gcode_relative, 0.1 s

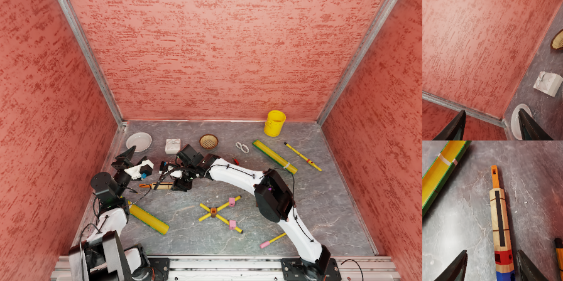R 310 210 76, 4 65 -76, 100 -8 -2, 53. L 347 330 235, 95 -32 3, -13 -45 -88, 60. Camera -116 61 883, 63 -1 -77, 0 -100 1

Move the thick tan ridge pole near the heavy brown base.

T1 G91 G1 X2.4 Y-0.7 Z-1.7 A0.3 B-0.1 C0.4 S51.8
T2 G91 G1 X0.0 Y0.0 Z0.0 A0.0 B0.0 C0.0 S60.9
